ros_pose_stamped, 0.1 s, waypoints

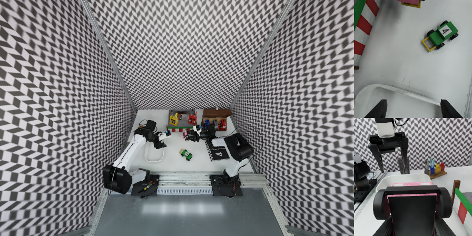R 294 -19 173, -1 100 -2, 100 1 -6, 42. L 232 166 179, 15 -54 -83, -96 -26 0, 64. Camera -112 59 896, 63 1 -77, 0 -100 -1
right_pose: {position: {x: 0.2938, y: -0.0193, z: 0.1733}, orientation: {x: -0.518, y: -0.491, z: -0.478, w: 0.512}}
right_gripper: {position: 0.0419}
left_pose: {position: {x: 0.2316, y: 0.1660, z: 0.1790}, orientation: {x: 0.760, y: -0.580, z: 0.233, w: 0.180}}
left_gripper: {position: 0.0635}

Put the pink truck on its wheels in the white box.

right_pose: {position: {x: 0.2943, y: -0.0200, z: 0.1869}, orientation: {x: -0.497, y: -0.499, z: -0.499, w: 0.505}}
right_gripper: {position: 0.0000}
left_pose: {position: {x: 0.2314, y: 0.1656, z: 0.1791}, orientation: {x: 0.760, y: -0.579, z: 0.236, w: 0.180}}
left_gripper: {position: 0.0639}
